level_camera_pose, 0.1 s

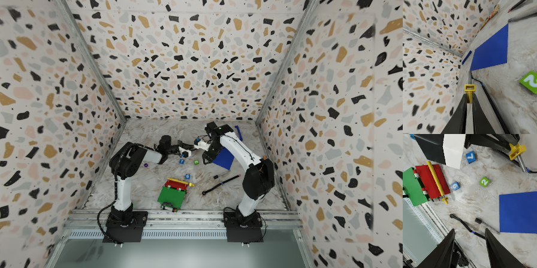R 59 706 402, -28 96 -7, 53 21 82, 51. L -36 773 536, 93 20 32, 1 84 -55, 11. Camera 872, 3 76 64, 100 -4 0
R515677351472596493553521582051 L491693384593520532501584445011

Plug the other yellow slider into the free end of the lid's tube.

R513676354470595498552518583052 L496689374597515520495590458000
